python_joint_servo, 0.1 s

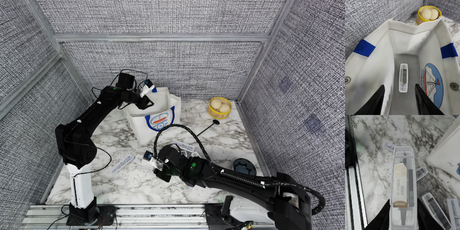R joints 61 76 47 -17 -3 -9, 175 17 146, 31 62 -72, 93 -36 8, 40. L joints -17 122 118 -44 23 25, 515 74 227, 47 -56 -69, -78 -62 -2, 51. Camera -58 -56 795, 64 0 -77, -1 -100 0
right.servo_j([1.063, 1.320, 0.814, -0.296, -0.051, -0.163])
right.gripper.move(0.040)
left.servo_j([-0.301, 2.134, 2.059, -0.770, 0.404, 0.442])
left.gripper.move(0.051)

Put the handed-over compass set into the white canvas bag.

right.servo_j([0.793, 1.383, 1.017, -0.462, -0.394, -0.671])
right.gripper.move(0.000)
left.servo_j([-0.262, 1.843, 1.751, -0.600, 0.562, 0.383])
left.gripper.move(0.052)
